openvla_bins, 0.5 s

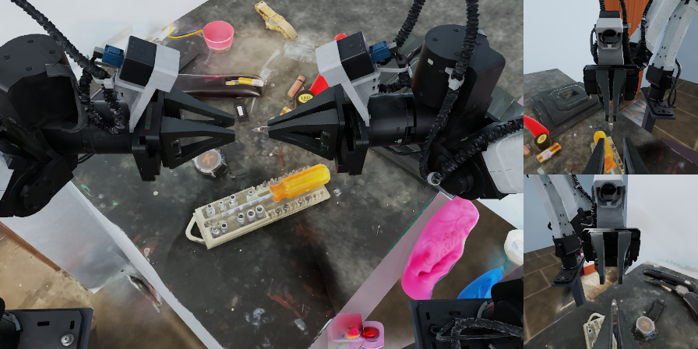R 19 -52 471, -100 7 3, -4 -84 53, 4. L -42 -51 461, 100 -1 8, 5 85 -52, 18. Camera 569, 2 -50 -87

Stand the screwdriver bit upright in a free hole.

128 128 128 126 125 131 0 134 129 128 128 129 126 50
